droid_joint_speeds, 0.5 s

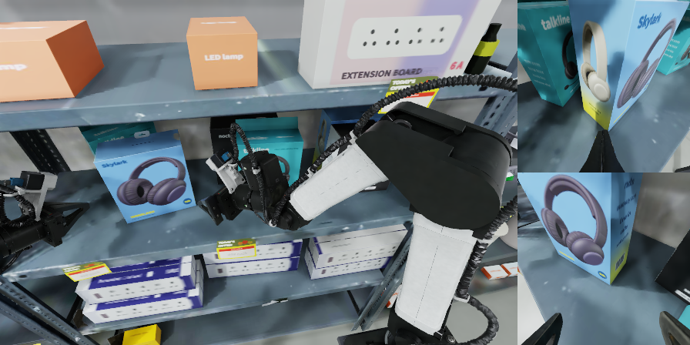R joints 38 103 43 36 -8 -2, 362 -2 112, 63 67 -40, 72 -70 -3, 93. L joints 21 88 26 32 54 21, 357 300 122, 76 -58 -30, -59 -81 7, 0. Camera -81 -36 547, 75 -13 -65, -17 -99 0

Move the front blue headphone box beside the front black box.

[0.00, 0.02, 0.01, 0.02, 0.00, 0.00, 0.00, 0.00, 0.01, 0.01, 0.00, 0.00, 0.00, 1.00]
